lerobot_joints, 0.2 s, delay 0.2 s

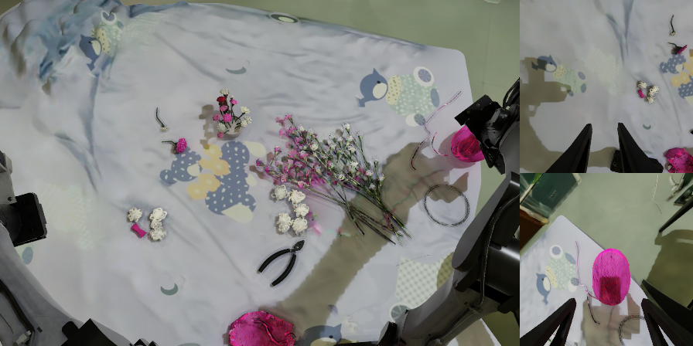R joints -33 106 78 -29 0 27, 392 -453 108, 44 -29 -85, -81 -53 -24, 91. L joints 42 79 76 -67 10 26, 239 383 202, 34 9 -94, 25 -97 0, 36. Camera -27 33 886, 43 -3 -90, -8 -100 0
{"right_j1.pos": -33.1, "right_j2.pos": 106.0, "right_j3.pos": 77.6, "right_j4.pos": -28.9, "right_j5.pos": 0.5, "right_j6.pos": 27.0, "right_grip.pos": 99, "left_j1.pos": 42.5, "left_j2.pos": 79.5, "left_j3.pos": 76.1, "left_j4.pos": -67.3, "left_j5.pos": 10.4, "left_j6.pos": 26.4, "left_grip.pos": 40}

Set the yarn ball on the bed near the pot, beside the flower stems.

{"right_j1.pos": -33.1, "right_j2.pos": 106.2, "right_j3.pos": 77.7, "right_j4.pos": -29.9, "right_j5.pos": 0.1, "right_j6.pos": 27.0, "right_grip.pos": 99, "left_j1.pos": 42.5, "left_j2.pos": 79.5, "left_j3.pos": 76.1, "left_j4.pos": -67.3, "left_j5.pos": 10.4, "left_j6.pos": 26.4, "left_grip.pos": 40}
